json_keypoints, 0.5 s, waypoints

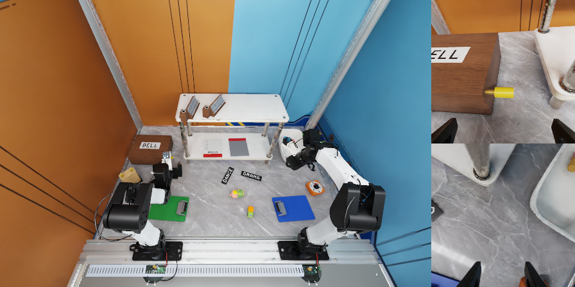R 360 -316 134, 39 7 -92, 48 -87 14, 45. L 389 306 80, 93 8 -37, 5 -99 -9, 96. Camera -143 75 863, 65 -1 -76, -1 -100 1
{"right": {"points": [313.2, -324.1, 243.8, 345.0, -287.4, 129.4, 375.8, -343.8, 138.3]}, "left": {"points": [278.1, 296.6, 124.8, 392.0, 248.3, 75.4, 386.4, 363.5, 85.6]}}

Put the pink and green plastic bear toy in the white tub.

{"right": {"points": [218.3, -201.4, 235.6, 206.2, -177.1, 114.2, 266.7, -202.3, 121.0]}, "left": {"points": [278.2, 296.6, 124.9, 392.1, 248.3, 75.6, 386.5, 363.5, 85.8]}}
